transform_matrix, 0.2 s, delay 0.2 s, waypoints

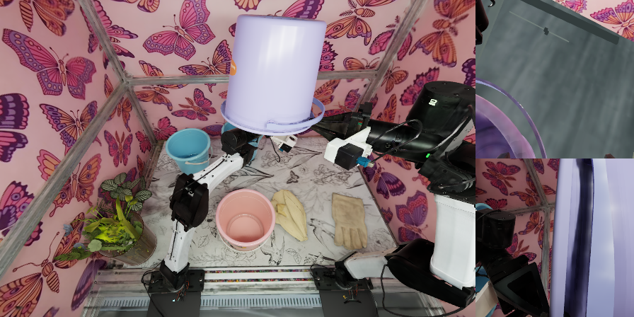R 196 -98 584, 50 86 -14, 25 1 97, 7. L 328 -80 531, -14 -70 69, 90 -38 -20, 59. Camera -123 62 858, 64 1 -77, -1 -100 -2
right matrix: -0.830 0.249 0.498 0.196 0.516 0.008 0.856 -0.098 0.209 0.968 -0.135 0.584; gripper: 0.007
left matrix: -0.411 0.900 -0.144 0.328 -0.596 -0.385 -0.705 -0.080 -0.690 -0.204 0.695 0.531; gripper: 0.059

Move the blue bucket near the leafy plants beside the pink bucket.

right matrix: -0.853 0.188 0.488 0.188 0.494 -0.017 0.870 -0.104 0.172 0.982 -0.078 0.588; gripper: 0.000
left matrix: -0.816 0.452 0.360 0.399 -0.530 -0.337 -0.778 0.009 -0.230 -0.826 0.515 0.441; gripper: 0.061
